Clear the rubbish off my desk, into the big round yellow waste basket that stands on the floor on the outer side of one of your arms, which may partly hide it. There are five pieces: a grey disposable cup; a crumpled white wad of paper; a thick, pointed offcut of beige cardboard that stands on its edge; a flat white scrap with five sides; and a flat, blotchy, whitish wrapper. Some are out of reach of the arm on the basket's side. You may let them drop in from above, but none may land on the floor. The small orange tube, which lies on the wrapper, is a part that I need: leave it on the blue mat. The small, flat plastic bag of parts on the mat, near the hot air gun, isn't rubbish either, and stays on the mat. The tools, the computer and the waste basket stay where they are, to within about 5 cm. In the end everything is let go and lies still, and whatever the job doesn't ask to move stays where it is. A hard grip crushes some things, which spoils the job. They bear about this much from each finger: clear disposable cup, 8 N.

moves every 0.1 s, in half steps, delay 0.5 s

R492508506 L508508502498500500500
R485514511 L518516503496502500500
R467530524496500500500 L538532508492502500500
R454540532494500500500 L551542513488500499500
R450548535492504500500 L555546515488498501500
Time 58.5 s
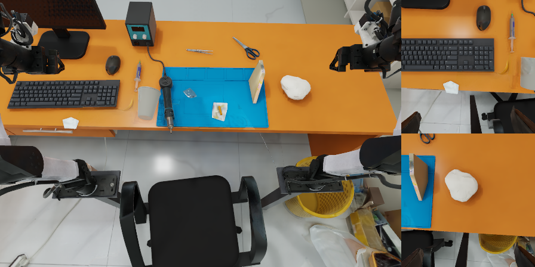C565 R612638370496589545600502504092 L391636364499588548600500503092

R452550537492506500500 L553548517488494501500
R452550537492508498500 L553550517486492501500
R452550537492508498500 L551548515486492501500
R450548539492508498500 L555548517488492501500
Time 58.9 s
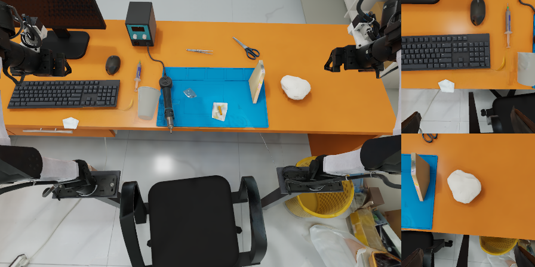C565 R607642373494590544600503507092 L398641364502590543600498497092

R448546541492508498500 L557546517488494501500
R448542541494506498500 L559544519488494503500
R446540543494506498460 L561542519486494503500
R444536545494506498460 L565540519486494503500
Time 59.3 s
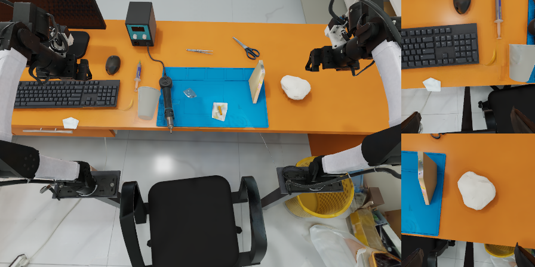C565 R597651380494592539600503508092 L409650366504594534600498495092

R443530547496506498482 L565534521488494501500
R443522553502506498500 L565530525490494501500
R443520555504506500500 L567526528492496500500
R443524555504506500500 L567530526492496500500
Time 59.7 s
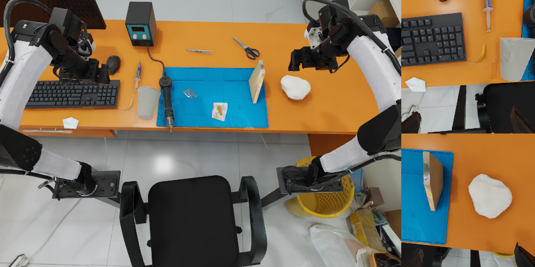C565 R588660386495594534600502508070 L420658368503597524600499493092

R443528553502504500500 L567534524492496500500
R447526549502504500500 L565532523494496498500
R453520548502504500500 L561526523496496496500
R460512542 L553516525498496496500
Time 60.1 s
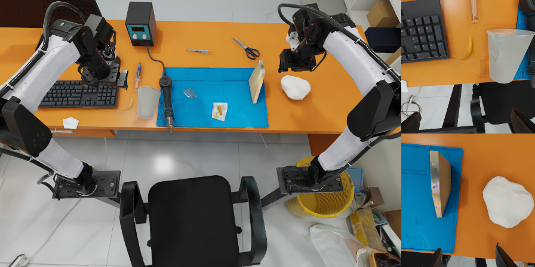C565 R578669392497596528600501508052 L431667370501599512600500491092

R470502534506504500500 L547510523498498494500
R477494527508502500500 L541508520
R483490525508502500500 L537506518500498494500
R483490523508502500500 L533502518
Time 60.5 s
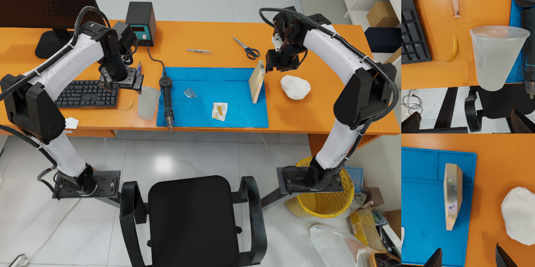C565 R570677398498597524600500508052 L440675371498600503599502490092

R483490523508502500500 L531500518502498496500
R485490521508502500500 L529498518
R485488521508502500500 L529500518502498496500
R487488521508502500500 L527500513
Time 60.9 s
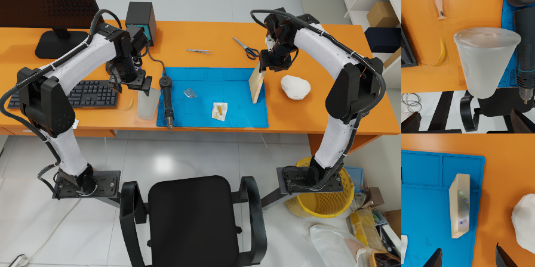C565 R567679400498597523600500507052 L444679372499600500599501490092

R487488521506502500500 L525498513
R489488519506500500500 L521494513502498494500
R491486516506500500500 L517492513504498494500
R491486514506500500500 L513490513504498496500
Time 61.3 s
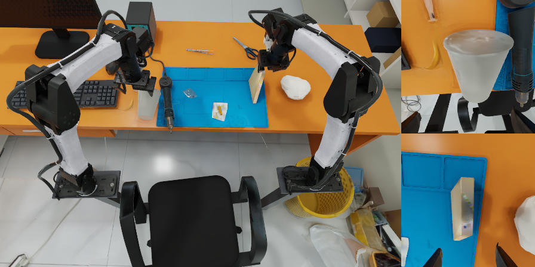C565 R566680401498597523600500507052 L447681373498600498599501489092

R491486514506500500500 L513490511504498496500
R491486514506500500500 L513490513504498496500
R493490510 L513492513504498496500
R498494506 L510494509
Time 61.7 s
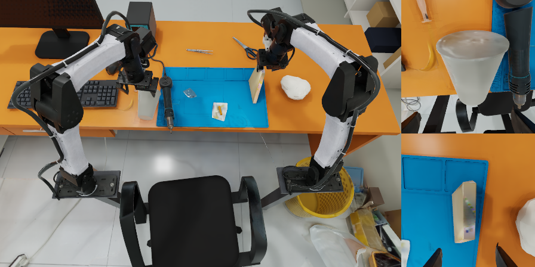C565 R566680402498597523600500507052 L449682373499600497599501489092

L506496502
L504498502
hold
hold
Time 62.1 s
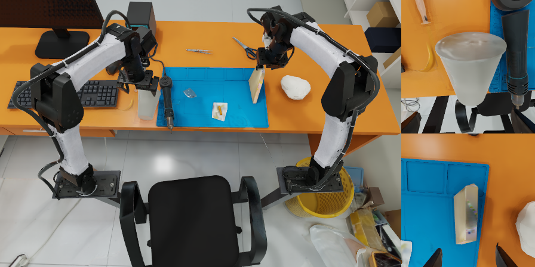C565 R565679403498597525600500507052 L449681374500600498599500490092

hold
hold
R500512502500502500500 L502508500498498500500
R502522506 L502516500
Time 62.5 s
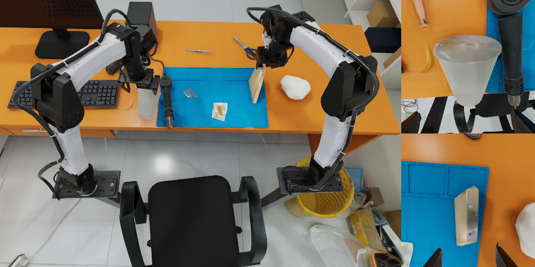C565 R565679404498597526600500507052 L450681375500600499600500490092

R501550514500504500500 L502536500492498500500
R505578516 L502554496486496501500
R510584505492504498500 L498556492484496503500
R514576495490502495500 L495556490484496503500
R512556497494502498500 L491552489486498501500
R512542497 L491552489486498501500
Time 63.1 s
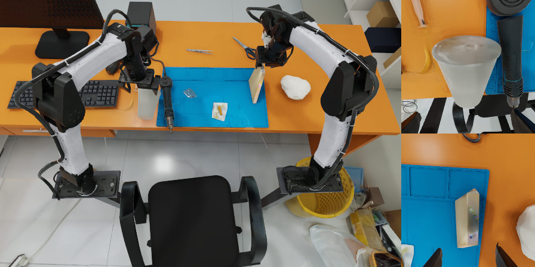C565 R564679406497596529600501506052 L451682375501600499600499491092

R512536493494502498500 L489554487486500503500
R515530491494502498500 L487552487486500503500
R515526491494502498500 L485548489486500503500
R515522491494502498500 L485542489488500503500
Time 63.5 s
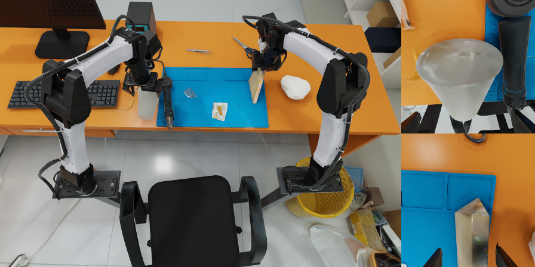C565 R563689408497596528600501506052 L453689376501600493600499492092

R515522491494502498500 L484540491488500503500
R515522491 L485532489490500501500
R515520491 L484528491490500501500
R512518493 L484520491492500502500
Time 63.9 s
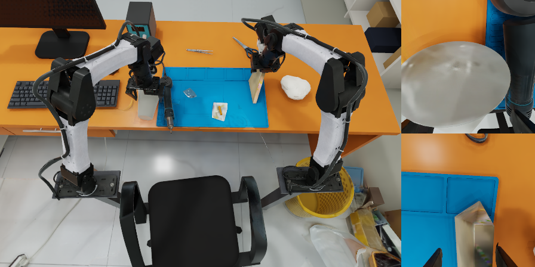C565 R563691409498596528600501506052 L453696375500599488600499492092

R510510497 L484518491494502502500
R508504500 L484514491
R504502500 L484512491
L484512491494502502491
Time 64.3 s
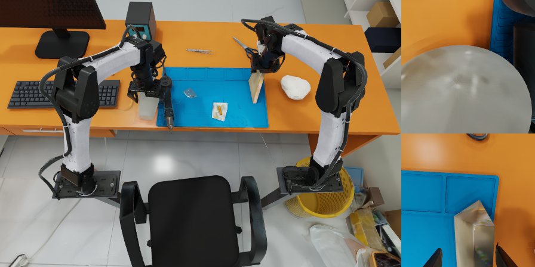C565 R563692408498596527600500506052 L453699375500599485600499493092

L484512491494502502491
L488510493496502502495
L492508494
L496504496
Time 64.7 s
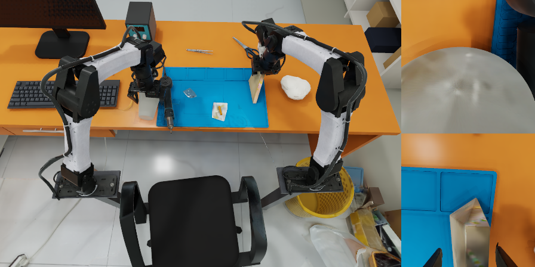C565 R564694408499597526600500505052 L453700375500599484600499493092

hold
R500496500500500500460
R500492500500500500460
R500478500500500500470
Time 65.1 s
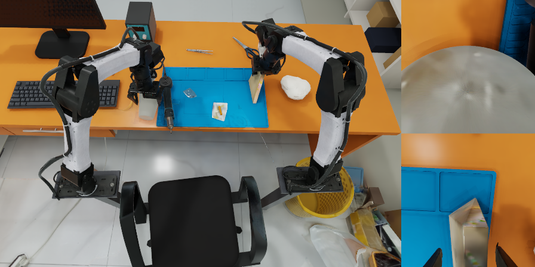C565 R564694408499597526600500505052 L451701374499598482600500492083

R500466500500500500481
R500458504502500500482
R495452512506500502482
R493450516508500502490
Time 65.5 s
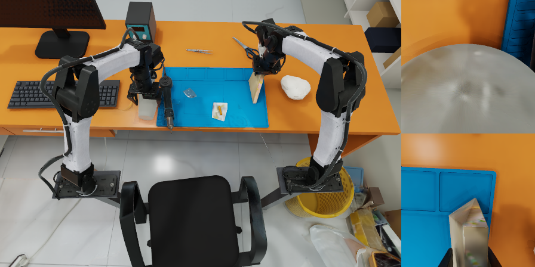C565 R564694408499597526600500505019 L451702374499598482600500492083

R495452516508500502490
R495452516510500503490
R495454514508500502490
R495456512508500502490
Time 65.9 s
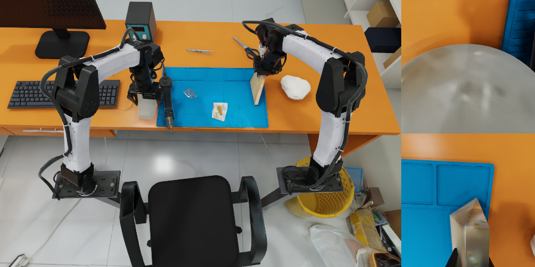C565 R565692406500598522600499505019 L451702374499598482600500492083

R493456516510500503490
R495460514508500502490
R495462514508500502490
R495466514508500502490
